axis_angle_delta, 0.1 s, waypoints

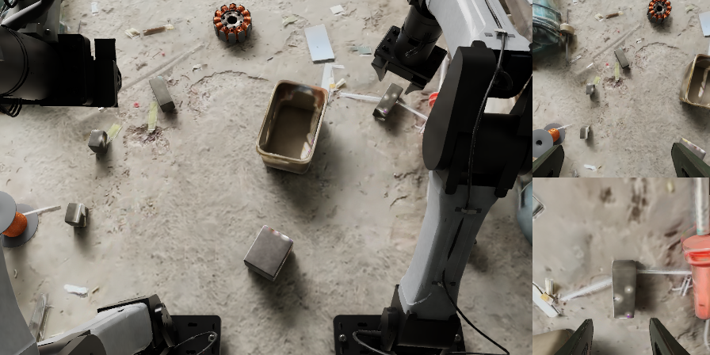R 438 -222 76, 0 0 -100, -55 -84 0, 50. L 278 233 321, 48 0 -88, -1 -100 0, 92. Camera -2 9 724, 36 1 -93, 0 -100 -1

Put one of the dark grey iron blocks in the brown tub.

right position: -0.3 -0.1 -1.6; rotation: 0.04 0.74 -0.67 0.4; gripper: 4.9
left position: 0.0 0.0 0.0
